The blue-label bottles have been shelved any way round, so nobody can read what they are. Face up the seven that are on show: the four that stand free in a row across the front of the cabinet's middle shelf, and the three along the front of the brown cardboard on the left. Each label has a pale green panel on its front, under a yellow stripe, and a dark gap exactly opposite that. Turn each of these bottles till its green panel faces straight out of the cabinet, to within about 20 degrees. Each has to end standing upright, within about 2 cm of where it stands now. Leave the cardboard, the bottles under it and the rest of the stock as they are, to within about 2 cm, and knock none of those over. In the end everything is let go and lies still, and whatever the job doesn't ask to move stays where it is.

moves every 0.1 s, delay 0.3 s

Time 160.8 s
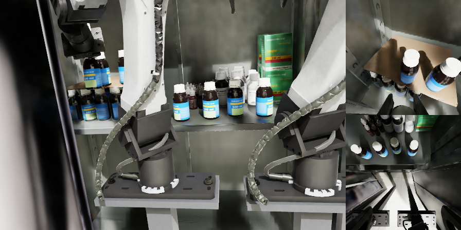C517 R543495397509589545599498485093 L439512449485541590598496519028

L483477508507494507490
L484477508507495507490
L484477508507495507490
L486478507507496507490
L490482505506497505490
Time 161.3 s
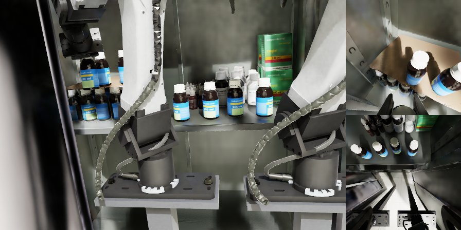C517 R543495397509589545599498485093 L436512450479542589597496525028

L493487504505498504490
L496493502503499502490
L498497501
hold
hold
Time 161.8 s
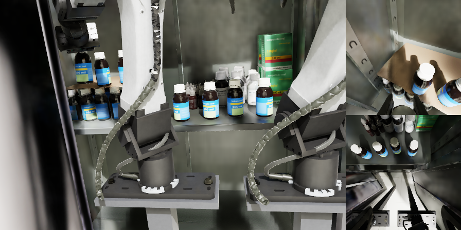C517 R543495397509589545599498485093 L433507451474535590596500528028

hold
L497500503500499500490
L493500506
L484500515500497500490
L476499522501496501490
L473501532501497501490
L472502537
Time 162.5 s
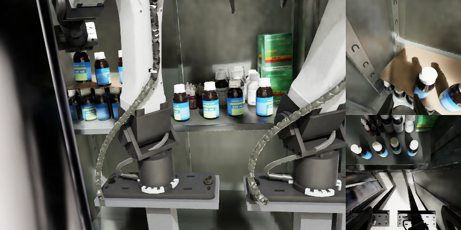C517 R543495397509589545599498485093 L431507453473535590596500529028

L483504543501504500490
L494505547501510500490
L503505542501513500490
L507504535500514500490
L507506520500510501490
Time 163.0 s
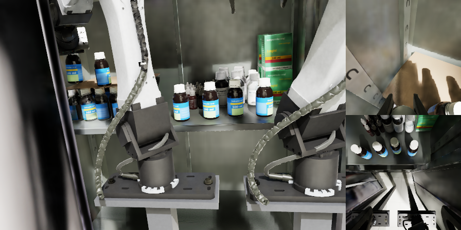C517 R543495397509589545599498485093 L420509467471535589595500531028

L506508511499507501490
L506512504498504501490
L505512503498503501490
L505509502499503501490
L505507501499503501490
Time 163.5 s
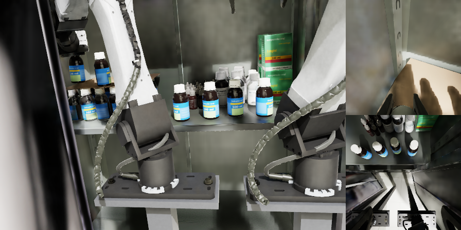C517 R543495397509589545599498485093 L419511478479534592597499523028

L506508501499503500490
L506509501498503500490
L506509501498503500490
L506509501498503500490
L506509500498502500490
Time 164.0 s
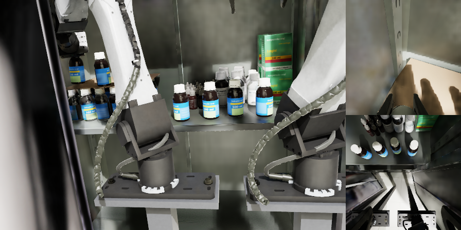C517 R543495397509589545599498485093 L418511478479533592597500522028

L505508500
L504507499
L502504499
L500502499
hold
hold
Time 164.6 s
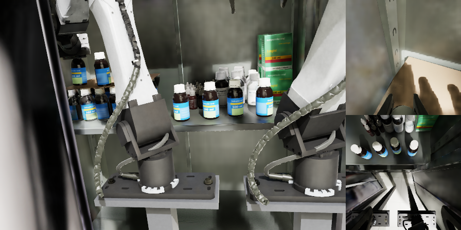C517 R543495397509589545599498485093 L420513479481534592598500520028

L500505499
L500508499
L500509499
L499507500
L499507500499500499526
L499507499499500499526
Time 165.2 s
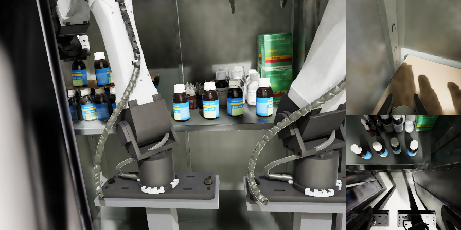C517 R543495397509589545599498485093 L420514478481535592598500520028

L499508499498500499517
L499508499
L499509499
L499509499498499498500
L500503491
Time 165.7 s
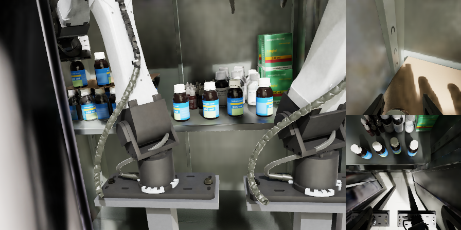C517 R543495397509589545599498485093 L420514479481533593598501519052

L502495484499499499500
L504489466499497499500
L506481450500495499500
L506475442500491499500
L504470445500487500500
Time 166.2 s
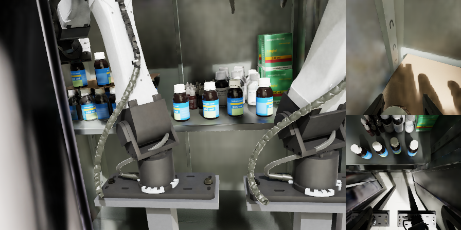C517 R543495397509589545599498485093 L421516477482534592598500519052

L509470458501488501500
L514477467501488500500
L521488475500488499500
L528496481500488499500
L534501489501488499500
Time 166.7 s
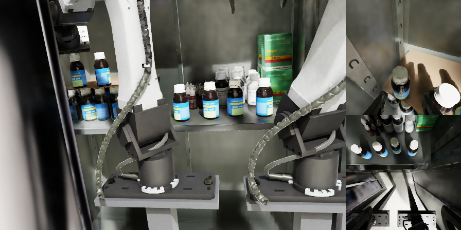C517 R543495397509589545599498485093 L425507459473533590596502528052

L532503494502488499500
L521508503502488499500
L511510509502489499500
L501504512503491500500
L496501514503493500500
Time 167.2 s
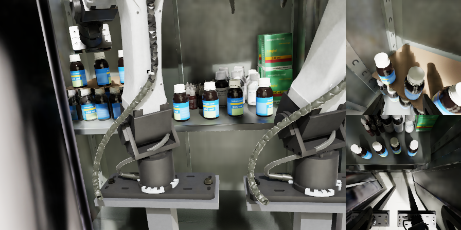C517 R543495397509589545599498485093 L440509456467535588594502534052

L494500511502495499500
L495497509502497499500
L495490506503497500500
L496485505504497500500
L496482504505497501500
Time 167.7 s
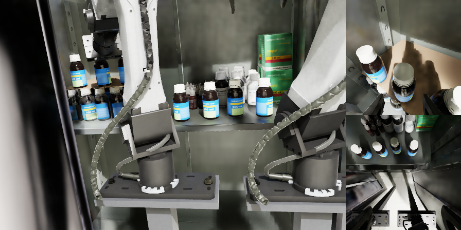C517 R543495397509589545599498485093 L443516461464538585592502538052

L496483503505497501500
L496484503504497501500
L496485502504497500500
L497487502504498500500
L498492501
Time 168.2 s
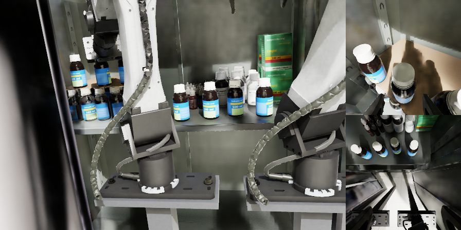C517 R543495397509589545599498485093 L443516462464538585592502539052

L499496500
L500497500
L500497500
L500498500
L500498500
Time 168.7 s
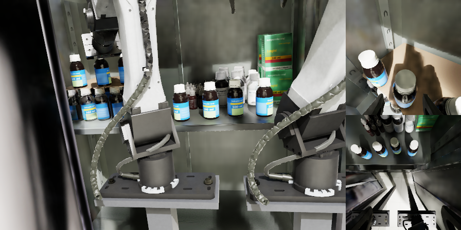C517 R543495397509589545599498485093 L442513462462535585591501541052

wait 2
L499499504
L498499508
L495502518
L493509526
L492515527
L492515524
L494510516
L495507512
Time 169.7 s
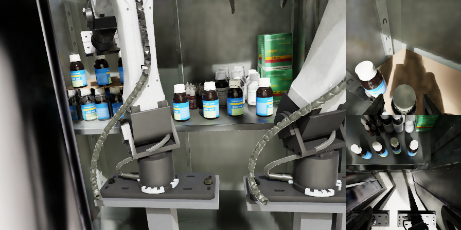C517 R543495397509589545599498485093 L440512468462533586592500540052

L497506506499500500463
L498506504499500500463
L499507502498500500482
L499507502498500500489
L499507502498500500489
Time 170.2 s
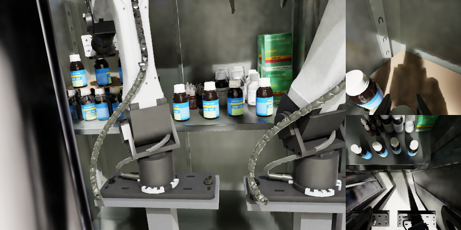C517 R543495397509589545599498485093 L438514473462534586592500540031

L499507502498500500489
L502500501
L504494499498502499490
L510487499499511500490
L515480500500520500490
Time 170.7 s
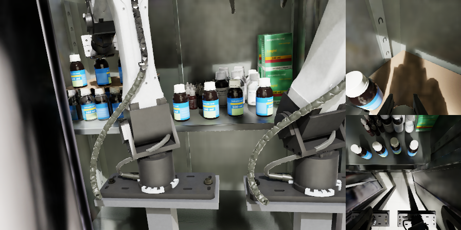C517 R543495397509589545599498485093 L438514474462534586592500540027

L520484499501535500490
L522489496502546500490
L518491493503549500490
L519495493503550500490
L517500495502539500490
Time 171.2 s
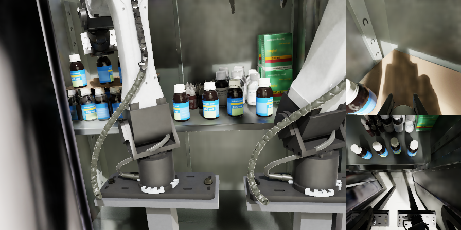C517 R543495397509589545599498485093 L441512474479536591597499523027

L514502496502529500490
L513503496502517500490
L509503498501510500490
L506500497501506500490
L504498497501504500490
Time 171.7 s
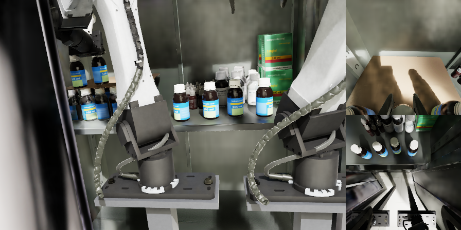C517 R543495397509589545599498485093 L440512474518535592598499482027

L503497497501504500490
L503497497502503500490
L503497497502503499490
L503496497502503499490
L502497497501503499490
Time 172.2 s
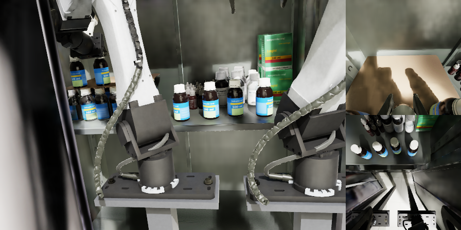C517 R543495397509589545599498485093 L441513474521536591597499478027

L501497497
L501498498
hold
hold
hold
